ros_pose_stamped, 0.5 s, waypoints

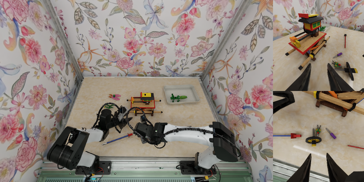R 169 -5 89, 42 13 -90, 34 -94 2, 35. L 286 104 105, 53 -79 -31, -83 -56 0, 40. Camera -137 60 876, 64 -1 -77, 0 -100 1
right_pose: {position: {x: 0.1692, y: -0.0045, z: 0.0887}, orientation: {x: -0.960, y: -0.168, z: -0.224, w: 0.030}}
right_gripper: {position: 0.0354}
left_pose: {position: {x: 0.2863, y: 0.1037, z: 0.1048}, orientation: {x: 0.715, y: -0.382, z: 0.517, w: 0.275}}
left_gripper: {position: 0.0399}

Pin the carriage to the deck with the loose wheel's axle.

right_pose: {position: {x: 0.1567, y: 0.0067, z: 0.0934}, orientation: {x: -0.951, y: -0.198, z: -0.234, w: 0.051}}
right_gripper: {position: 0.0347}
left_pose: {position: {x: 0.2864, y: 0.1036, z: 0.1050}, orientation: {x: 0.715, y: -0.382, z: 0.517, w: 0.275}}
left_gripper: {position: 0.0405}
